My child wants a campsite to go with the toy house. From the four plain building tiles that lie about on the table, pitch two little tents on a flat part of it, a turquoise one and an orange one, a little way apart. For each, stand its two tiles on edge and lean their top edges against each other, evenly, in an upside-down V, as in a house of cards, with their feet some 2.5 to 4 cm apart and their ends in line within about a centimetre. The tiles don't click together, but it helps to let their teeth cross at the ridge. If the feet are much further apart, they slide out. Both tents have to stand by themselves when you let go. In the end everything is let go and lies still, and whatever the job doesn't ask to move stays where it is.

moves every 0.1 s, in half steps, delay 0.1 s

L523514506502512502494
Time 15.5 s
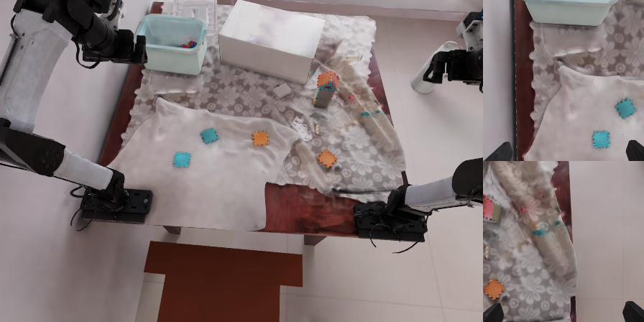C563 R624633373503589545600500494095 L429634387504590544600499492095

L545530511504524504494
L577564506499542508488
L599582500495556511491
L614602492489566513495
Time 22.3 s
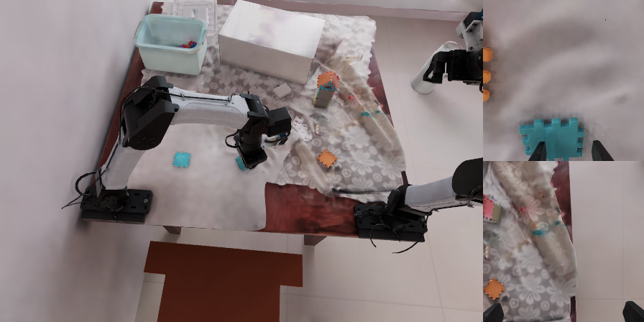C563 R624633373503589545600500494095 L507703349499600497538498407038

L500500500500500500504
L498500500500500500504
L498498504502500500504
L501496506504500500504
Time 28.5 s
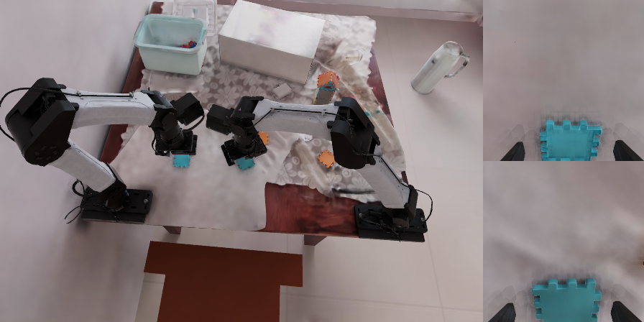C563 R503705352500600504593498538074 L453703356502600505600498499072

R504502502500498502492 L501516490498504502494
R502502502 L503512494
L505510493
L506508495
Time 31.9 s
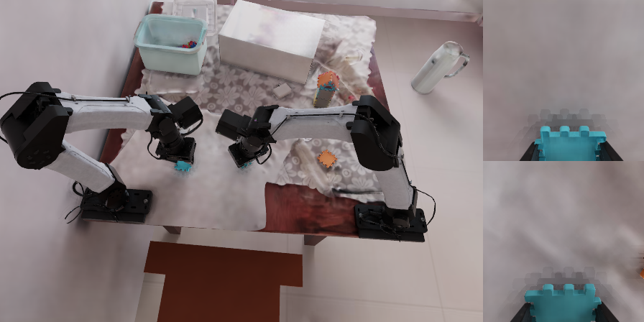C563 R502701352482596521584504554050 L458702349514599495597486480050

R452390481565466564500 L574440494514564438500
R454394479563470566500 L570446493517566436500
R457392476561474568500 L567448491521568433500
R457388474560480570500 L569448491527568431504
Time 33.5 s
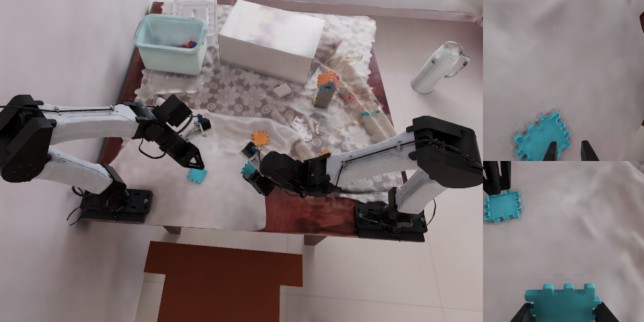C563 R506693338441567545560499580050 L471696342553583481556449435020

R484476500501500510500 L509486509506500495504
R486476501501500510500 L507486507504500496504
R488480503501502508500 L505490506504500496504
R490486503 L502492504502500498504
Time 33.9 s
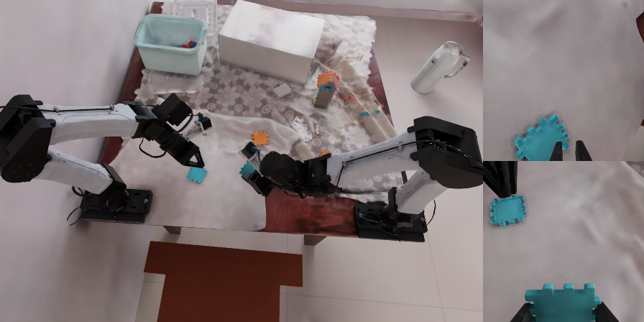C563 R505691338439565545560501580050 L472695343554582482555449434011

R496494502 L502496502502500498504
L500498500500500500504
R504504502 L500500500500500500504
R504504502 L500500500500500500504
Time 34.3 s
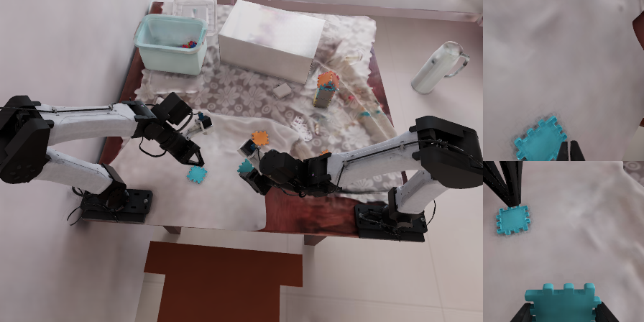C563 R504690338438564545560502580050 L472694343555582483554449433003

R504504502 L500500500500500500504
R504504500 L500500500500500500504
R504504500
R498486498509500509500 L500488500
R491468493516498520500 L500476498
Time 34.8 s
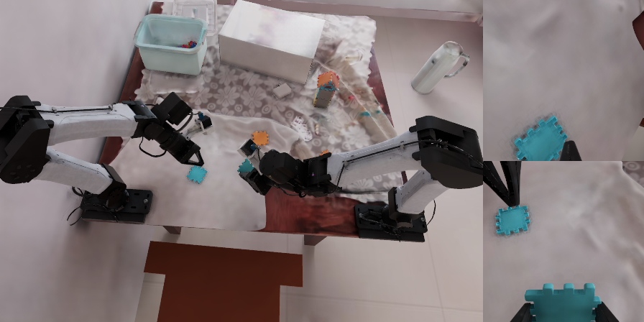C563 R504690338438563546560502580050 L472694343555582483554449433000

R493458487521498528500 L479484494509514511540
R496456482523498530500 L459500490517528524540
R501456476523496532500 L461504494527542531540
R507460469523494532500 L474498501537552530529
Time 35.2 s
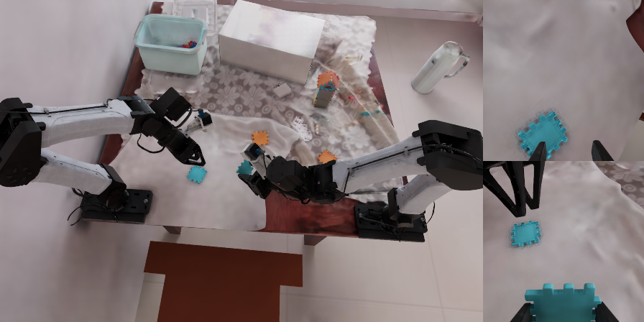C563 R503685335430551550559503581050 L471690344551584484551455427043

R509462467521494532500 L482506500542564532533
R507460467522494534500 L477522496542570534519
R511478473519496528500 L469540493538574540507
R518496476516496520500 L467544493537576542500
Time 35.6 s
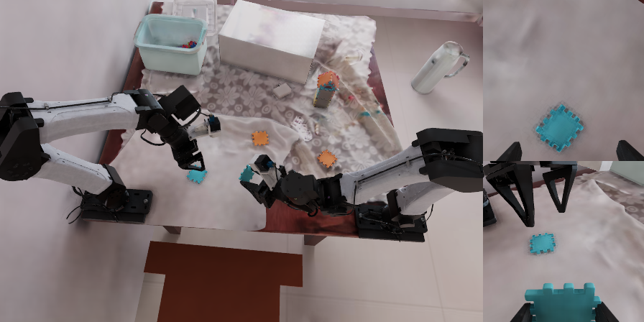C563 R504681328422536550555503583050 L470689344537592489529477407079

R516510480513498513500 L472540497537578542500
R512518485511498507500 L474538499535580543500
R511528489508498501500 L479534496530574539500
R513538493508498495500 L483530496526568538500
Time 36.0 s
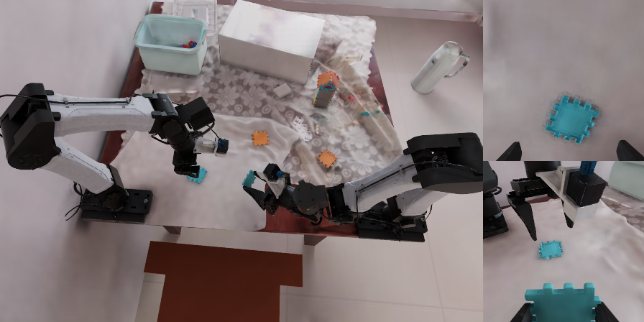C563 R506680324418526551553504585050 L468694342517598495493496400079

R512536497505498493500 L489526493519554530500
R510532497505498491500 L493522493513540525500
R508524499503498494500 L489520495508524517500
R508522499503498494500 L486516497503514514500
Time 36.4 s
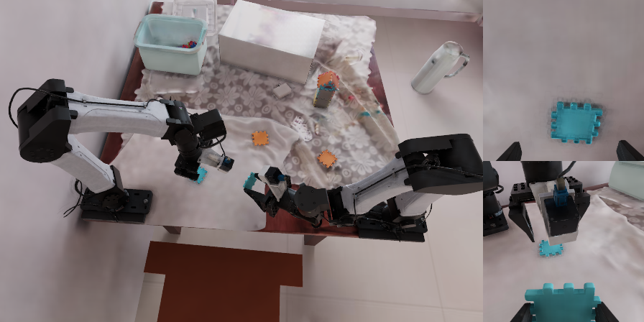C563 R506682324418525551553503585050 L470697341506600502465504406079

R508524499503498492500 L484514498501506512500
R508526499503498492500 L486514497501504512500
R508524499503498492500 L485514495499502510500
R506518499501498494500 L485512495499502510500
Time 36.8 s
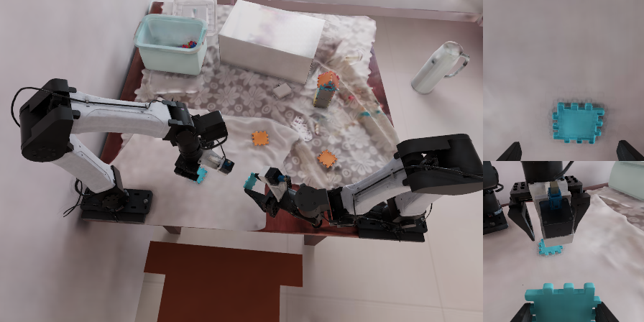C563 R507683324418526551553501585050 L469697341505600503463504407079

R502506500 L485512495499500510500
L487512495499500510500
L489508495499500506500
L494504499
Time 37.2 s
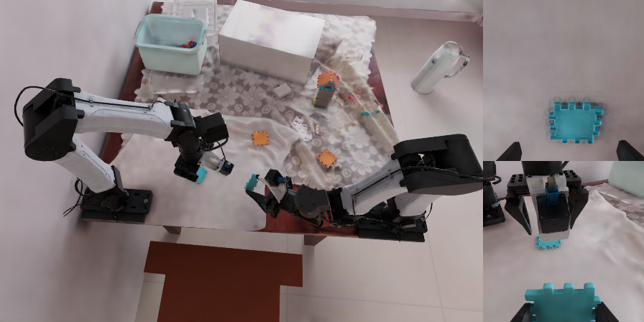C563 R508685324418527551553500585050 L468698341501600502462503408079

hold
hold
hold
hold
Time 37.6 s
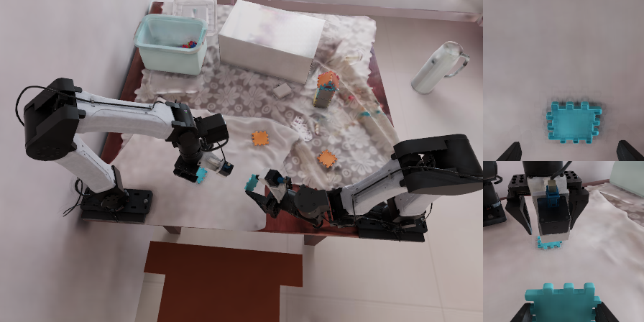C563 R508685324418527550552500585050 L468698341501600502462502408079

hold
L506510495496500496500
L511520491493500493500
L513532493493500491494
L512540497495500492494
L504538498496500496488
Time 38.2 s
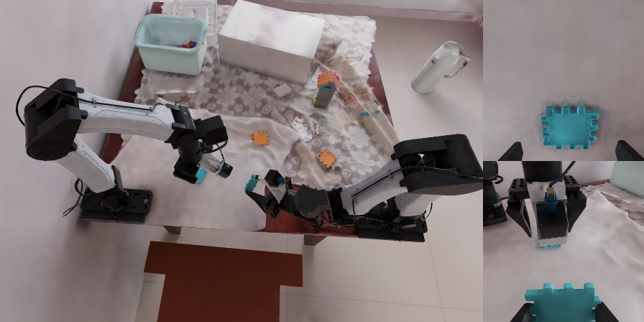C563 R507685323418528550552500585050 L467701340501600501462501408076

L496532496496500502490
L498524496496500500494
L502518498
L502512498
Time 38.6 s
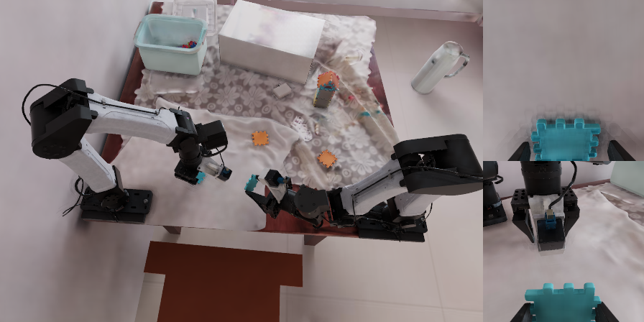C563 R507685323418528550552500585050 L466705339500600500462500408065

L504508500
L504508500
L504506500
L502506498
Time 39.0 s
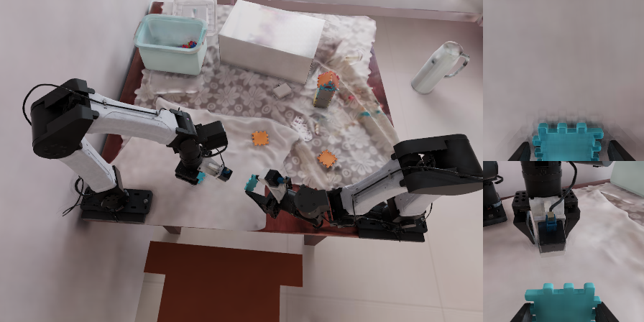C563 R507685323418528550552500585050 L467706340501600500462500408065

L502506498
L500504498
L500504498
L500504498
L500504498
L500504498
L500504498
L500504498
L500504498
L500504498
L500504498
L500502498
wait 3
L500502498498500500494
L500500498498500500494
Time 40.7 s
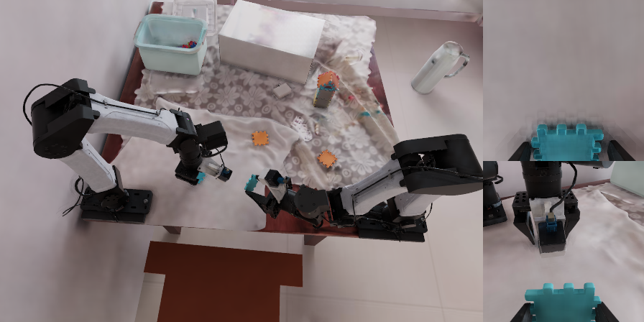C563 R507685323418528550552500585050 L467706340501600499462500408063

L500500496498500500488
L500500496498500500488
L500500496498500500488
L498500498498500502488
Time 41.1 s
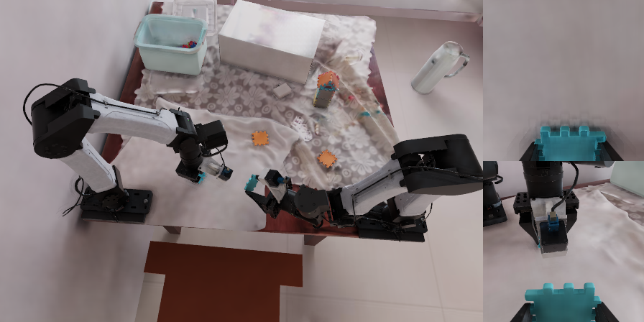C563 R507685323418528550552500585050 L468706340502600499462500407050

L498500498498500502494
L498500498498500502494
R498500496500502500500 L498488498498500502494
R495502490 L498476498500500502504
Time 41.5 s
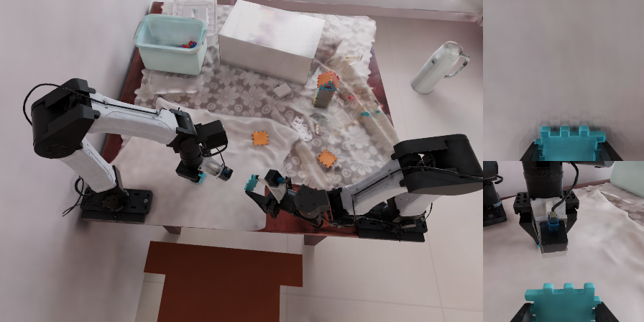C563 R507685323418528550552500585050 L468706340502600499462500408050

R491502487 L512462481484502486500
R484504480500502502500 L531448469473504469500
R477512476 L550422475466500443500
R475524474500500500500 L559402484464494427500
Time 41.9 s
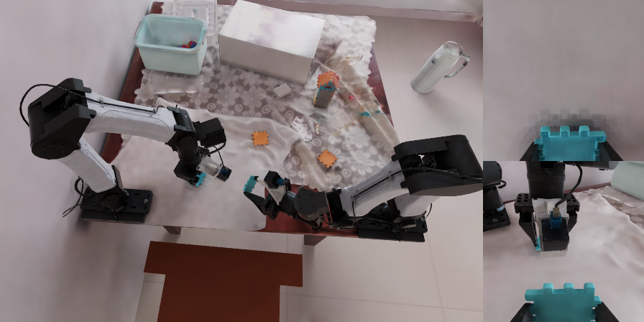C563 R505684321417526550552500585050 L469702336510599487462491408050

R478532482498500498500 L570390497467492415500
R479532488 L581388502470494409500
R481530496498502500500 L599388506478500402500
R484528500500500500500 L609386509485506397500
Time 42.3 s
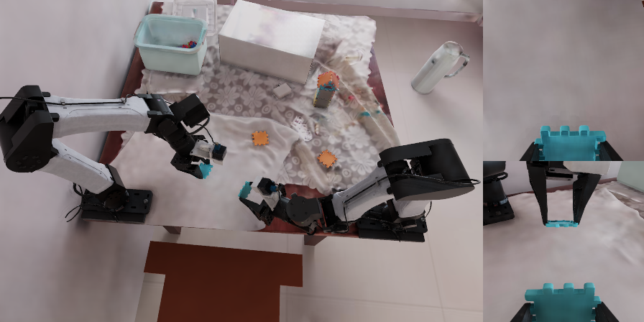C563 R503688319418528550551499586050 L475690336543587474466489407050

R490526503 L609402501489514399500
R490522505500500500500 L604414495494520400500
R490520505498500498500 L583442487495524410500
R490518505 L567464483497524418500
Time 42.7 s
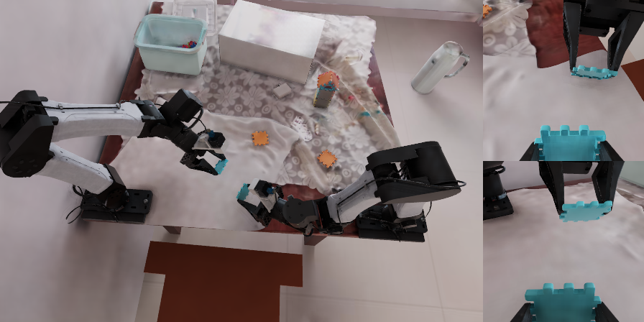C563 R502691319418528550551499586050 L488683335572559465459496409050

R493518507 L545490485497522434500
R495522507 L531502489498518446500
R496522504 L524510496498512460500
R496520504500500498500 L516520496497506474500
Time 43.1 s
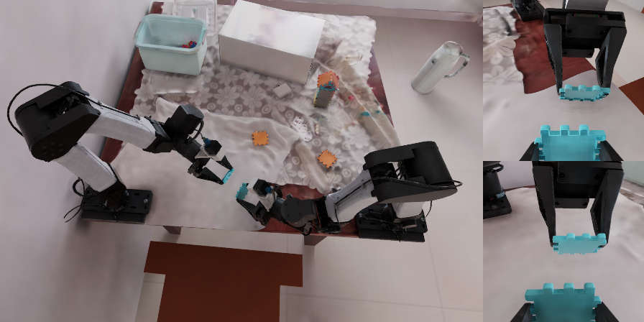C563 R501692320418529550552499586050 L491690330579539453450496413050

R496516502 L514510499500504480500
R496514502 L512500501502502484500
R496512502 L514488503507502485500
R496512502 L512486501507502487500
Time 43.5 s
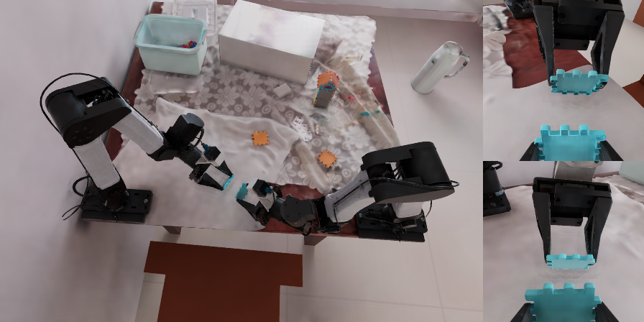C563 R501693320418529550552498586050 L491696329579535450448494415050

R496510502 L510486501505500489500
R498504500 L508486503505500491500
L508486503503500492500
L510484503505500491500
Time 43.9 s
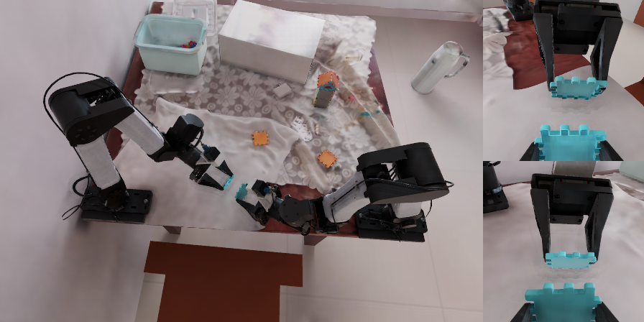C563 R501694321419530550552498586050 L491696329580534450448495415050

L510484503505500491500
L508486503505500491500
L508486503503500494500
L506490501
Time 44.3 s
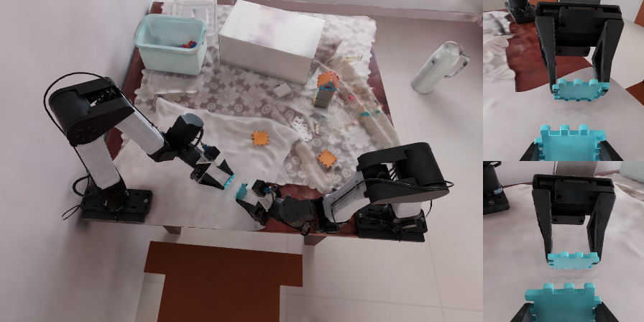C563 R501694320418529550552498586050 L492695329580533450448497414050

L504492500
L502494500
L502496500
L502496500
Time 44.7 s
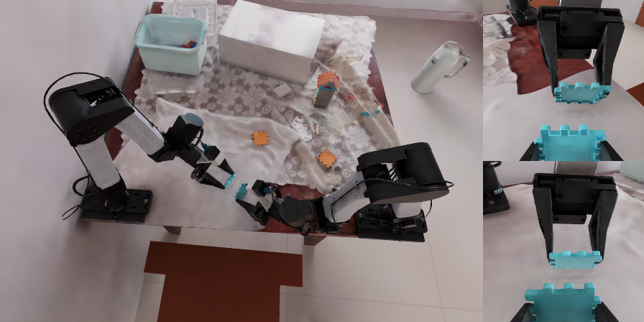C563 R501694320418529550552498586050 L492695329581532450448498414050

L502496500
L502496500
L502496502
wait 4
R495508507500500502500 L506504495500500496500
R489514511 L513506491499500492500
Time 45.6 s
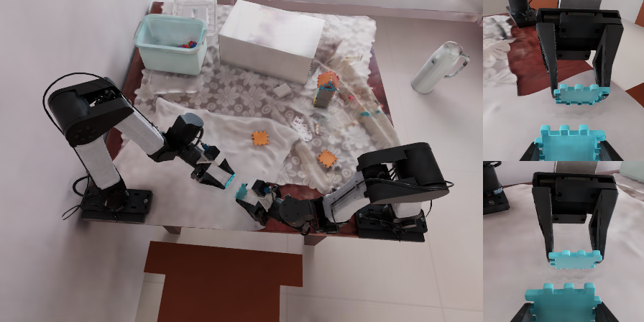C563 R501694320418529550552499586050 L493694329581532450448498414050

R486518516501500506500 L515512486497500492500
R486516518501500506500 L510520485495498494500
R489510513501500508500 L507522489
R491506507501498506500 L506520495
